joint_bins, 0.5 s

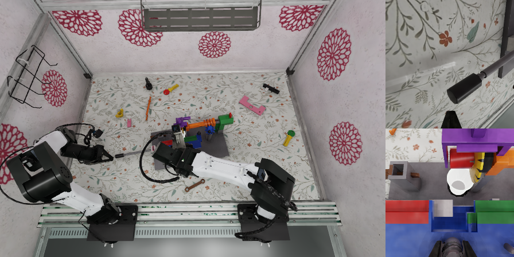R joints 65 102 72 -36 31 48, 249 30 126, 62 11 -77, 18 -98 0, 17. L joints 33 102 56 -64 32 36, 229 343 55, 4 -61 -79, 1 -79 61, 0. Camera -42 -35 905, 44 1 -90, -1 -100 -2

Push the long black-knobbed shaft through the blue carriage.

128 128 128 128 128 128 0 129 128 128 128 129 129 0
